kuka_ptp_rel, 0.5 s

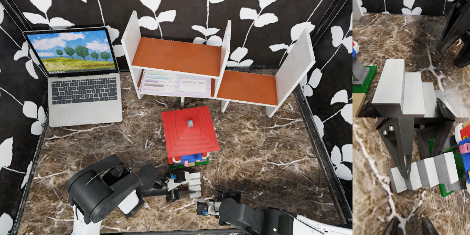R joints 70 55 19 -16 20 -24, 139 -92 64, 52 43 -74, 85 -18 50, 31. L joints -45 119 20 77 38 12, 187 -22 34, 10 -95 -28, -99 -11 3, 51. Camera 22 40 818, 49 -2 -87, -3 -100 1

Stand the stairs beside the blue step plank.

R: GRIP(31.6)
L: PTP_REL {A1 -0.21, A2 0.18, A3 -0.05, A4 0.25, A5 -0.16, A6 0.08}
L: GRIP(36.0)
